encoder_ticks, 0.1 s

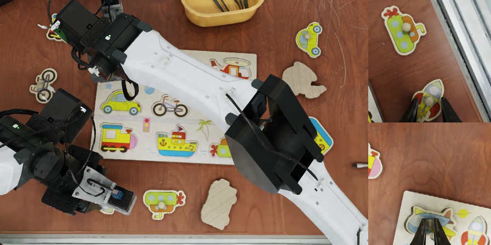R joints 54 144 128 -56 18 41, 375 110 25, 40 4 -91, 17 -99 3, 11. L joints -33 75 33 -44 25 79, 121 141 26, -18 -39 -90, -92 39 1, 31. Camera -2 5 850, 30 -1 -96, 0 -100 1
2657,3692,3507,1411,2250,2509,11,1674,2902,2429,1546,2333,2951,31

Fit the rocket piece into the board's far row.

2661,3675,3488,1424,2251,2515,0,1665,2911,2413,1579,2324,2937,30
